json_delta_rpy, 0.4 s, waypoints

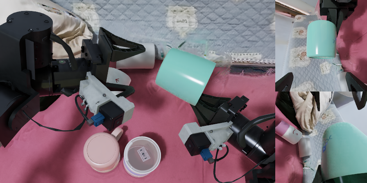R 318 -113 238, 62 77 -13, 44 -22 87, 6. L 329 7 306, 34 -87 -35, -46 17 -87, 92. Camera 108 -23 744, 38 4 -92, 9 -100 0

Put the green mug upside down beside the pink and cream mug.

{"right": {"position": {"x": 0.0, "y": 0.0, "z": 0.1}, "rotation": {"roll": 0.1, "pitch": 0.1, "yaw": 0.0}, "grip": 0.01}, "left": {"position": {"x": 13.3, "y": -50.3, "z": -21.2}, "rotation": {"roll": 0.1, "pitch": 0.2, "yaw": -2.9}}}
